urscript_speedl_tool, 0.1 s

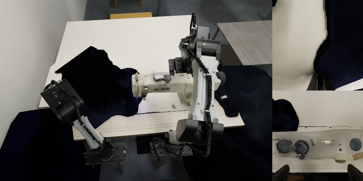R 201 533 461, -4 89 45, 100 1 8, 94. L -314 823 379, 29 96 -5, 87 -24 43, 9. Camera 838, -1 84 55, 100 1 0

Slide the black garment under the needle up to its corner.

speedl(in_tool([0.000, 0.000, 0.000, 0.00, 0.00, 0.00]), a=5) # right
rq_move(0) # right
speedl(in_tool([0.014, 0.011, 0.001, -0.01, 0.02, -0.02]), a=5) # left
rq_move(255) # left
